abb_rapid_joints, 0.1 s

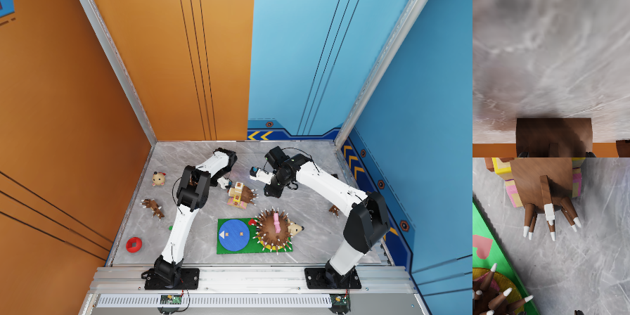R joints 33 98 84 -60 -8 -30, 302 -77 153, 15 26 -95, 90 -44 2, 30. L joints -24 143 117 -79 -38 68, 431 228 35, 7 64 -76, -99 12 1, 37. Camera -124 56 884, 65 0 -76, 0 -100 -1
T_ROB_R: MoveAbsJ [32.8,98.5,84.5,-59.9,-8.5,-30.2], vmax, fine, tool0;
T_ROB_R: g_MoveTo 30.1;
T_ROB_L: MoveAbsJ [-24.0,143.2,117.3,-78.8,-38.1,68.5], vmax, fine, tool0;
T_ROB_L: g_MoveTo 37.2;

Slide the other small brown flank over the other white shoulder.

T_ROB_R: g_MoveTo 30.2;
T_ROB_L: MoveAbsJ [-24.0,142.4,117.4,-78.7,-38.0,68.5], vmax, fine, tool0;
T_ROB_L: g_MoveTo 36.4;
